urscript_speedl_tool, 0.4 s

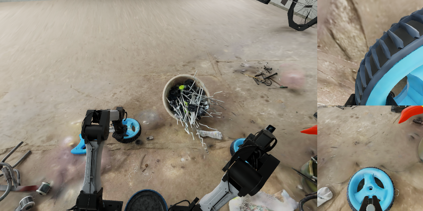R 543 728 402, 65 51 56, 65 0 -76, 6. L -248 927 527, 0 100 -5, 25 5 97, 37. Camera 1009, 0 75 67, 100 0 0

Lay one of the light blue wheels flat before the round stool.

speedl(in_tool([-0.056, 0.001, -0.089, 0.00, -0.03, 0.00]), a=5) # right
rq_move(255) # right
speedl(in_tool([-0.039, -0.020, -0.020, 0.01, 0.00, 0.07]), a=5) # left
rq_move(255) # left
